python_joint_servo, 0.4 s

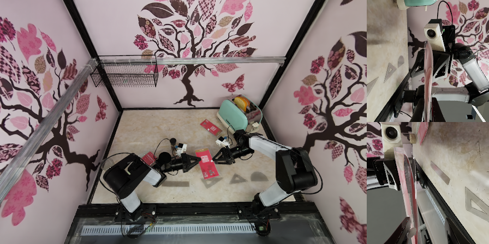R joints 9 92 54 -57 -67 -5, 216 -111 150, -20 90 -39, 6 -39 -92, 44. L joints -41 97 21 75 38 -91, 214 -15 163, 20 -98 -2, 1 -2 100, 9. Camera -129 64 881, 64 -1 -76, -2 -100 -1
right.servo_j([0.156, 1.612, 0.935, -0.999, -1.170, -0.081])
right.gripper.move(0.044)
left.servo_j([-0.715, 1.698, 0.358, 1.317, 0.659, -1.587])
left.gripper.move(0.009)

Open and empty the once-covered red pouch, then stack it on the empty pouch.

right.servo_j([0.053, 1.672, 0.938, -1.132, -1.118, -0.308])
right.gripper.move(0.048)
left.servo_j([-0.715, 1.700, 0.356, 1.316, 0.651, -1.590])
left.gripper.move(0.002)
